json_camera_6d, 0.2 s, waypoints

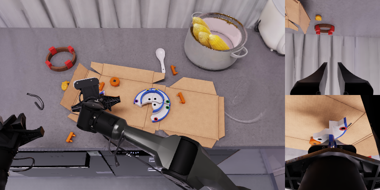R -164 17 735, -11 -18 98, -98 20 -8, 8. L -349 68 553, -19 -56 80, -98 18 -11, 17. Camera 711, 0 -52 -85
{"right": {"position": [-0.164, 0.017, 0.735], "rotation": [0.180, 0.965, 0.193, -0.977, 0.197, -0.076], "gripper": 0.008}, "left": {"position": [-0.349, 0.068, 0.553], "rotation": [0.082, 0.806, 0.586, -0.978, 0.177, -0.107], "gripper": 0.017}}

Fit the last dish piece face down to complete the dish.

{"right": {"position": [-0.130, 0.011, 0.710], "rotation": [0.464, 0.880, 0.104, -0.838, 0.474, -0.269], "gripper": 0.000}, "left": {"position": [-0.349, 0.068, 0.553], "rotation": [0.080, 0.806, 0.587, -0.978, 0.176, -0.108], "gripper": 0.016}}
